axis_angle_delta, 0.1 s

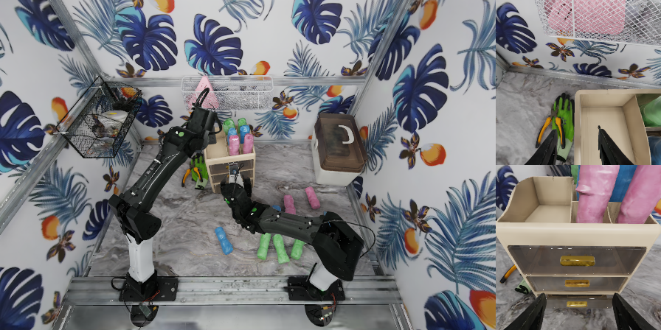R 355 -5 215, 95 16 -27, 17 -99 1, 67. L 491 120 326, 80 16 -57, 18 -98 -2, 42. Camera -116 -58 886, 62 0 -78, 0 -100 0

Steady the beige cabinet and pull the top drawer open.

right position: 0.0 0.0 0.0; rotation: 0.89 0.28 0.36 0.1; gripper: 6.8
left position: 1.5 0.3 -1.8; rotation: -0.54 -0.76 -0.37 0.4; gripper: 4.3
